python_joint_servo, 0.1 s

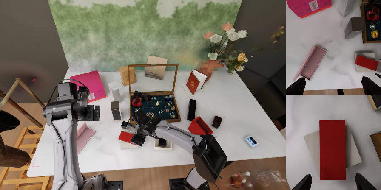R joints 44 94 67 -40 -10 -25, 247 56 99, 14 39 -91, 94 -33 0, 70. L joints 12 77 99 -83 6 11, 278 275 310, 48 0 -88, -1 -100 -1, 92. Camera -71 43 879, 63 -4 -78, -4 -100 2
right.servo_j([0.763, 1.639, 1.170, -0.702, -0.178, -0.431])
right.gripper.move(0.070)
left.servo_j([0.213, 1.337, 1.729, -1.456, 0.113, 0.198])
left.gripper.move(0.092)

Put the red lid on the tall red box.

right.servo_j([0.764, 1.651, 1.178, -0.674, -0.203, -0.430])
